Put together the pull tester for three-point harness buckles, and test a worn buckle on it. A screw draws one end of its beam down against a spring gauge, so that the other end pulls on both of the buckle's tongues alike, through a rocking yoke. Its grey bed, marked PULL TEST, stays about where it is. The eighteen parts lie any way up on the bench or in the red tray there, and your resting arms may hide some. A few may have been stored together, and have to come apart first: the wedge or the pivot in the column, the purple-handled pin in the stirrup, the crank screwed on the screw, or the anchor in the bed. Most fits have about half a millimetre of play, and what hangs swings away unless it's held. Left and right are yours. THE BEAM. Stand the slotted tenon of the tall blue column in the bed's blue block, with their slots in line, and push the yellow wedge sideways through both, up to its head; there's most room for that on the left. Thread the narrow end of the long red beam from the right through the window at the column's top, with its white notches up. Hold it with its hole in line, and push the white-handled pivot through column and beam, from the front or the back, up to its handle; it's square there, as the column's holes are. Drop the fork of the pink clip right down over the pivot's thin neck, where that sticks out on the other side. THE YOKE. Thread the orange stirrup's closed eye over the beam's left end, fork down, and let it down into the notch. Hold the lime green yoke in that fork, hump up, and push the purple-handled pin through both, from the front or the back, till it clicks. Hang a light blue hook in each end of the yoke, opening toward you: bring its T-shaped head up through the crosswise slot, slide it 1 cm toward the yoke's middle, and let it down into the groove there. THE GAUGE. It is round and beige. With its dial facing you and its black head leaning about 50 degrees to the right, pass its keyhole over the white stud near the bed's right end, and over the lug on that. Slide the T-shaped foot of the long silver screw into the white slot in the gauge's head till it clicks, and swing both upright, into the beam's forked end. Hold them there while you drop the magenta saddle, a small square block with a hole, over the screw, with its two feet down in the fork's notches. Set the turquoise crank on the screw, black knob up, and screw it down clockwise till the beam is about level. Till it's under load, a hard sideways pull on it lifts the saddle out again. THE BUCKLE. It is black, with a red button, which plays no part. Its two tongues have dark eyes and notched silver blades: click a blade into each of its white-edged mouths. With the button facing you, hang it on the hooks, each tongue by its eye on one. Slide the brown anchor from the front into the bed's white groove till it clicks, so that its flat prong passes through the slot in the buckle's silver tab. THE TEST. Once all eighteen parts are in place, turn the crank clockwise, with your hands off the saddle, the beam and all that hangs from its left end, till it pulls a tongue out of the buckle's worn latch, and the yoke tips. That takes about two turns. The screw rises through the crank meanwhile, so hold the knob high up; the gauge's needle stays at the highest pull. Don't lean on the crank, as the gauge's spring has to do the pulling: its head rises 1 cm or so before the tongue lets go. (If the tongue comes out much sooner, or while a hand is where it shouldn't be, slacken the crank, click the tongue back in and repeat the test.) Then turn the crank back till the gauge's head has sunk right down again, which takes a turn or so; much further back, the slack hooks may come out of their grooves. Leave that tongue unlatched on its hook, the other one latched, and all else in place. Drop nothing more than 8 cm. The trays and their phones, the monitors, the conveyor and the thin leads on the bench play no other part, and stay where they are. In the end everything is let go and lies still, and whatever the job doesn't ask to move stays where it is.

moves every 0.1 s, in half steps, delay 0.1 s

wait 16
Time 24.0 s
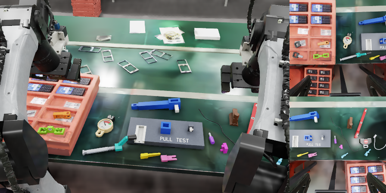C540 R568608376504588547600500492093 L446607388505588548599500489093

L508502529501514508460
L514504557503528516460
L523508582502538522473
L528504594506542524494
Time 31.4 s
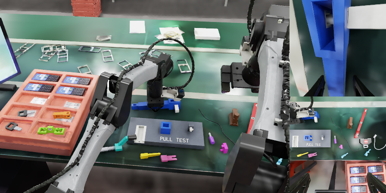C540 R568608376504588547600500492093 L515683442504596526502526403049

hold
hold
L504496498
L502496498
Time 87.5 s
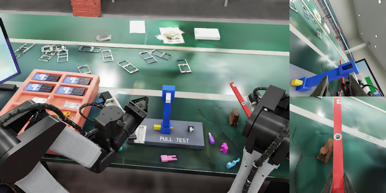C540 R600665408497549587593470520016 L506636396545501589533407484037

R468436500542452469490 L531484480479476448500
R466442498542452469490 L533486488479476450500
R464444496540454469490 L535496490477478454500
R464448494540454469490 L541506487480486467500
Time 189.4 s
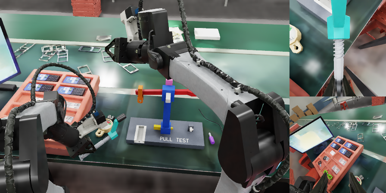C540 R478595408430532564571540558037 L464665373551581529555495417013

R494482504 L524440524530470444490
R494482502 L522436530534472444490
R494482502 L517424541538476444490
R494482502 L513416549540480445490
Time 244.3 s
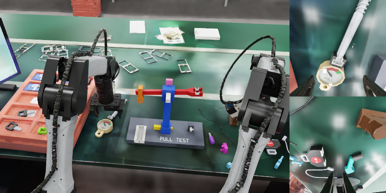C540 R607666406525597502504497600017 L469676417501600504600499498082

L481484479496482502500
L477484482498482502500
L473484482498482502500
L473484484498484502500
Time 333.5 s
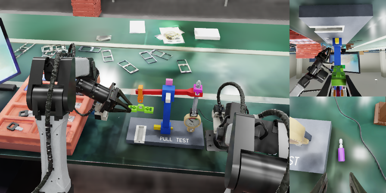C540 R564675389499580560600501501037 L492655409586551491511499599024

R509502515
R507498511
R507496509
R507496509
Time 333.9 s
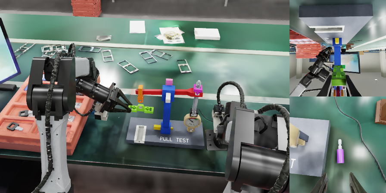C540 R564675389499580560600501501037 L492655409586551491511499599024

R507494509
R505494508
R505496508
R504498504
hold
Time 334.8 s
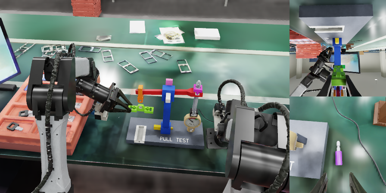C540 R565675390499581559600501500037 L492655409586551491511499599024

R501502520506498496500
R501506540514496497500
R499520538510496497500
R500524530506496498500
R497520520504496500500
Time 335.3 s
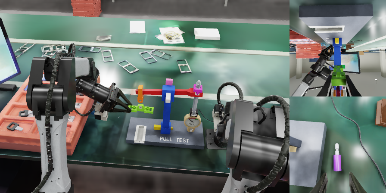C540 R566680393499581559600501500037 L492655409586551491511499599024

R495508516
R497500522508496499500
R496496528510496497500
R498496530510496497500
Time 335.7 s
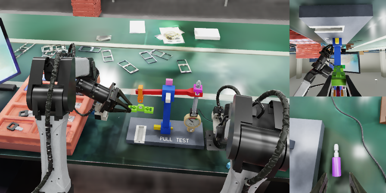C540 R566682394499581559600501500037 L492655409586551491511499599024

R494502524508496499500
R493504520506496498500
R489510513504496500500
R489508511
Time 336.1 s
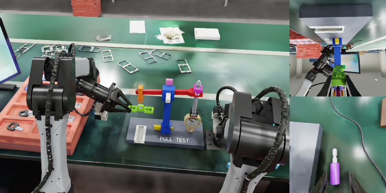C540 R566684396499580559600500501037 L492656409586551491511499599024

R489502511
R489502507
R488502505
R488502505
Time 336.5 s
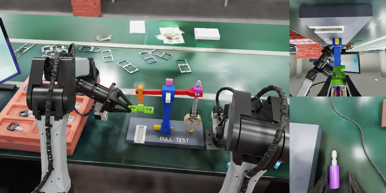C540 R567684397500580560600500501037 L492656409586551491511499599024

R488502505
R490502503
R492502499
R496502498
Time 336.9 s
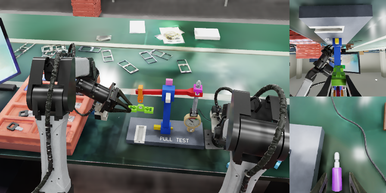C540 R565684397499579561600500502037 L492656409586551491511499599024

R498502498
hold
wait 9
R498502498498500500463
R500502498498500500463
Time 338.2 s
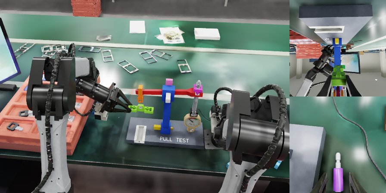C540 R565684398498579561600500503017 L492656409586551491511499599024

R500502498498500500483
R500502498498500500488
R500502498498500500488
R500502498498500500488
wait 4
R500494498 L500496498
R500486498 L500494496498502500490
R499476484492502501490 L500490496
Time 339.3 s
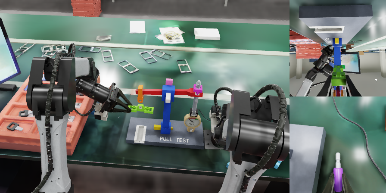C540 R565684397498579561600500503013 L492656409586551491511499599024

R498468470488502503490 L500488496
R501448480496502500490 L500486498
R508428503508502497490 L502482500498502502490
R522412501513512491490 L502480502
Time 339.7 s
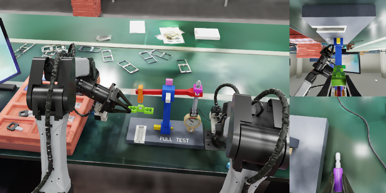C540 R564680393497583556600502502013 L492655408585551490511501599024

R533402490513520485490 L502480502
R535414484511524483490 L502486498
R533412484513524483490 L502488498
R529410486517524483490 L502486500
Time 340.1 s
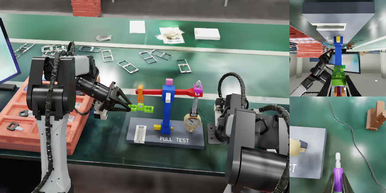C540 R567669391506580560600496496013 L492654408585551490511501599024

R525400488521522483490 L502484502
R517388491527518484490 L502484502
R511386491529518484490 L504486502
R507384490531516484490 L504490500
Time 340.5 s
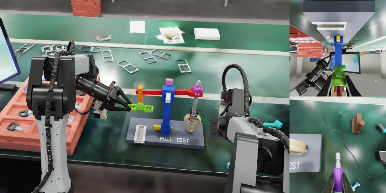C540 R568656387515574566599490488013 L492653408585551490511502599024

R497384490533514486490 L502490502
R491384489537512486490 L502490502
R485384489537512488490 L504490502
R494412494529510492490 L502496498
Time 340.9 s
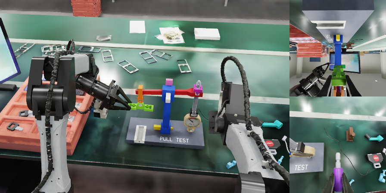C540 R564642385521563575598486485013 L492652409585552490511501599024

R488414497528508496490
R476414496530504498490
R458400497536500498490
R472408498534502500490
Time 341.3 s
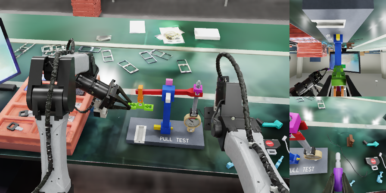C540 R557633384519554582598486487013 L492652408585552490511501599024

R468416504532502504490
R458424505528498508490
R437420506529492510490
R460426505528496508490
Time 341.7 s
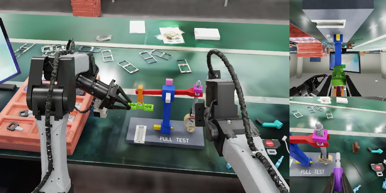C540 R548627384511549587599489493013 L492652408585552490511501599024

R457432507523498510490
R449440511519498513490
R427440513519492515490
R423450513513494517490
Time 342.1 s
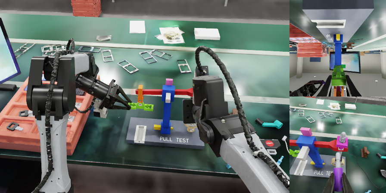C540 R538624384503547588600493500013 L492652408585552490511501599024

R427462513509496519490
R429466515507500519490
R431476515503504520490
R431484515499508520490
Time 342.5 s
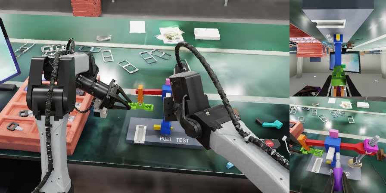C540 R524625386494551586600498508013 L492652408585552490511501599024

R435488514497510520490
R439498514495516518490
R443506514491522515490
R447510514491524513490
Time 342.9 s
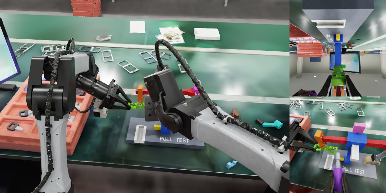C540 R509632387492560579600504507013 L492652408585552490511501599024

R455520517489528509490
R463524520492530505490
R469524520492530503490
R485506517500524504490
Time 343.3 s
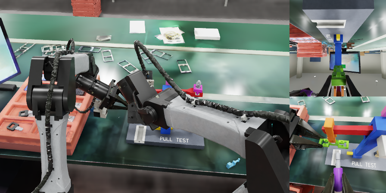C540 R502640388499569573600503499013 L492652408585552490511501599024

R491498517504518502490
R493492520506516500490
R486496523506512498490
R487496521506510498490
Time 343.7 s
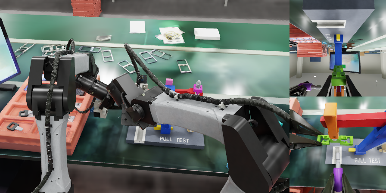C540 R499645389504572569600501494013 L492652408585552489511501599024

R491494517506510498490
R495482516508508501490
R499474522512508503490
R502472524512508503490
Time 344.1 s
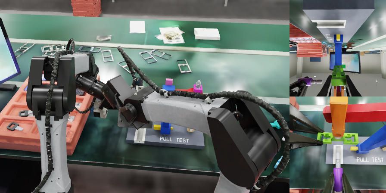C540 R498647390505574568600499493013 L492652408585552489511501599024

R504470530512508503490
R506470534512508503490
R506472532512506503490
R506474528512506503490
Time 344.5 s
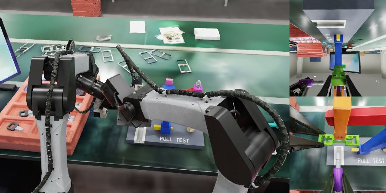C540 R498647392506573568600499491013 L492652408585552489511501599024

R502472524512504503490
R501472522512504503490
R499470522512504503490
R501470522512504505490
R501472520512504503490
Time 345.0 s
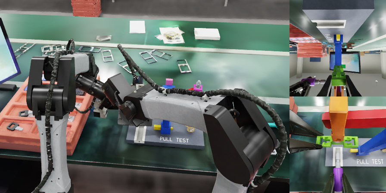C540 R498647392506573568600499492013 L492652408585552490511501599024

R503476518512504503490
R501480512510504503490
R501486508508504501490
R502488504
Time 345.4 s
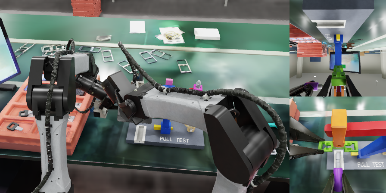C540 R498645394507571570600501490013 L492652408585552490511501599024

R502492502
R502496498
hold
hold
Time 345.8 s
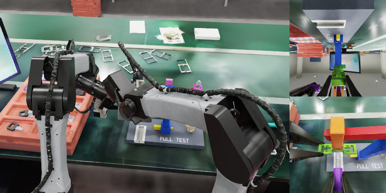C540 R499644395508569572599500489013 L492652408585552490511501599024

hold
L500496500
L500494498
L500492500
L500490500
L500490500
R500504498 L500490500
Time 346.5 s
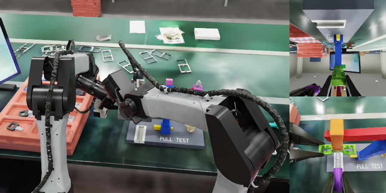C540 R499643395507569572599501489013 L492652408585552490511501599024

R500504498 L500490500
R500504498 L500490500
R500504500 L500488500
R500504500 L500488502
R500504500 L500488502
R500504498 L500490502
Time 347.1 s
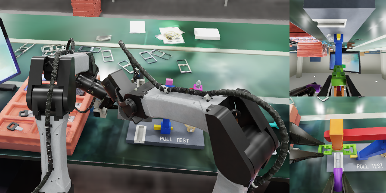C540 R499643395507569572599501489013 L492651408585552489511502599024

R500504498 L500494500
R500504500 L500494500
L500494500
L500494502
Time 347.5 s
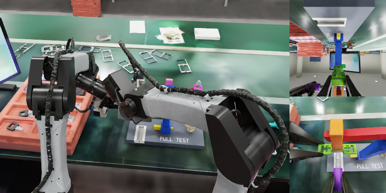C540 R499643395507569572599501489013 L492651408585552489511502599023

L500492500
L500490500
L500488498
L500488498
L500486498
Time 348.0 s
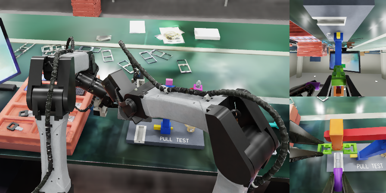C540 R499643395507569572599501489013 L492650408585552489511502599023

L500484498
L500484500
L500484498
L500484498
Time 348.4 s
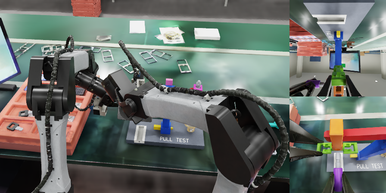C540 R499643395507569572599501489013 L492649408585552489511502599023

L500486498
L500486500
L500486500
L500488500
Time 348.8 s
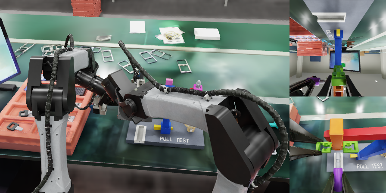C540 R499643395507569572599501489013 L492648409585552489511502599023

L500490498
L500492498
L500494498
L500494500
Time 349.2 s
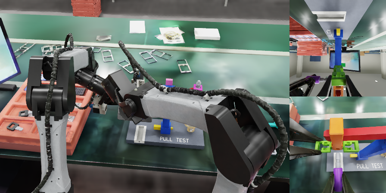C540 R499643395507569572599501489013 L492647408585552489511502599023

L500494498
L500494500
L500496500
hold
hold
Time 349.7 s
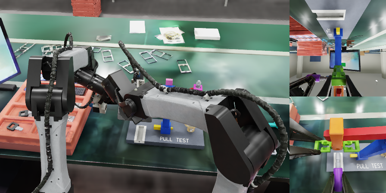C540 R499644395508570571599501489013 L492646408585552490511501599023

hold
R500498502
R500498506498498500490
R499498508
R497496510
R497490510
R495488508
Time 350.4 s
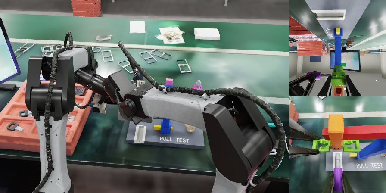C540 R499645395508570571599499489013 L492646408585552490511501599023

R495488508
R497488508
R497488508
R497490508
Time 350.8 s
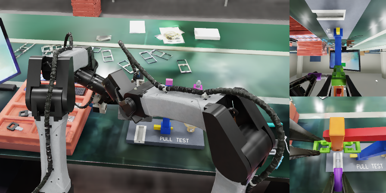C540 R499644396508570571599500489013 L492646408585552490511501599023

R498494506
R498494506
R498494506
R498496504
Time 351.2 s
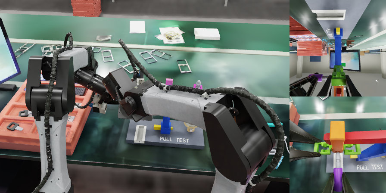C540 R499643396507570571599500490013 L492646408585552490511501599023

hold
R500500502
R500500506
R499498508
R499498510
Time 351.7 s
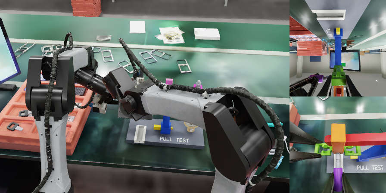C540 R499643397507570571599500490013 L492646408585552490511501599023

R499496508
R499498508
R499498508
R499498508
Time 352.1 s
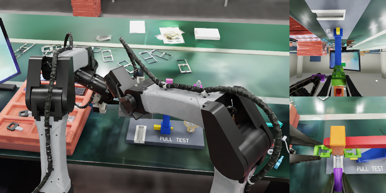C540 R499644398507571570600500490013 L492646408585552490511501599023

R498496506
R498496504
R498496504
R498496504
R498496504
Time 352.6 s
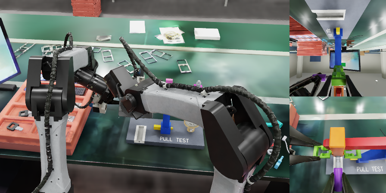C540 R499643398507571570600500490013 L492646408585552490511501599023

R498496504
R498498502
hold
hold
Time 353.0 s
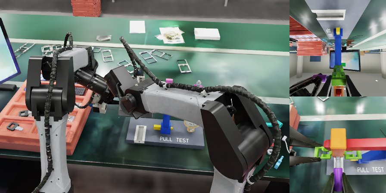C540 R499643398507570571600500490013 L492646408585552490511501599023

hold
R500498506
R499498510 L500500498
R499498514
R499496514
R499496514
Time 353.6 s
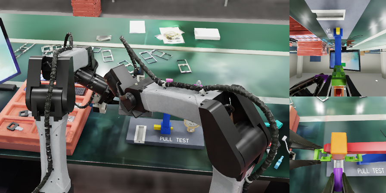C540 R499643400507570571599500490013 L492646409585552490511501599023

R499498514
R501498514
R501498514
R501494514506502502490 L500500494
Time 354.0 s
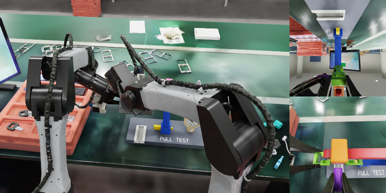C540 R499643402507570571599500490013 L492646409585552490512501599023

R501490516508504503490 L503502488496500500490
R501490512506502502490 L503502488
R503486516508504503490 L501502484494502502490
R503480518512504505490 L501500482492502501490
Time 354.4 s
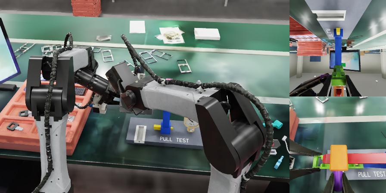C540 R499644402507570571599501489013 L492647408585552490511501599023

R503480518512504505490 L501500482492502501490
R503480518512504505490 L501500482492502501490
R503480518512504505490 L501500482492502501490
R503480518512504505490 L501500482492502501490
R503480518512504505490 L501500482492502501490
R501482516510504505490 L501500480492502503490
R501482516510504503490 L501502480492502503490
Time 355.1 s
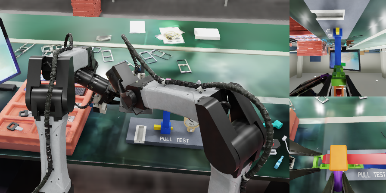C540 R499644403507570571599501489013 L492647409585551490511500599023

R501482514510504503490 L499502480490502503490
R501482514510504505490 L499502480490502503490
R502494502504502500490 L501500492498502502490
R502504494498500498490 L500498502502500500490
R503512486494498498490 L501496510506500498490
R503518480490496495490 L501494516510500499490
R503520478488496495490 L501494520512500497490
R503516482490498495490 L501496514508500499490
R503512486494498498490 L501498510506500498490
R503508490496500498490 L502498504502500500490
R502504494498500500490 L502500502
R502500498500500500490 L502502498498500500490
R502500498500500500517
R502500496500500500517
